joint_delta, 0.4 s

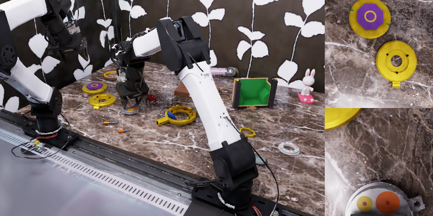R joints 62 134 108 -43 1 1, 255 166 36, 18 31 -93, 86 -50 0, 52. L joints 19 49 55 -66 4 -7, 201 357 194, 47 9 -88, 38 -92 11, 81. Camera -500 -400 527, 76 44 -48, 49 -87 -1

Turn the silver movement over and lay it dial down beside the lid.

R500502492504498501486 L500500500500500500501
